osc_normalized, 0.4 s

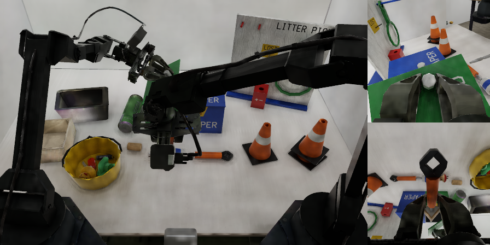R 226 35 166, 35 -2 -94, 3 100 -1, 20. L 479 49 186, -26 -90 -34, -93 33 -17, 19. Camera -257 -6 697, 72 1 -70, 1 -100 0

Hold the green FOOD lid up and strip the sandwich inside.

[0.000, 0.000, 0.000, 0.000, 0.000, 0.000, 1.00, 0.001, 0.107, 0.085, -0.336, 0.003, -0.004, 0.60]
